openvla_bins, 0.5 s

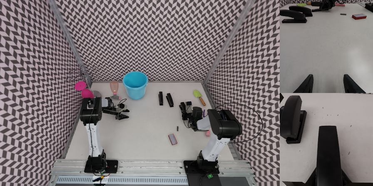R 365 151 993, -11 -27 96, 99 -11 8, 31. L -97 170 963, 93 25 27, -2 76 -64, 51. Camera 885, -2 -64 -77

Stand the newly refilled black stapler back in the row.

128 97 163 128 142 145 53 128 128 128 129 128 128 142
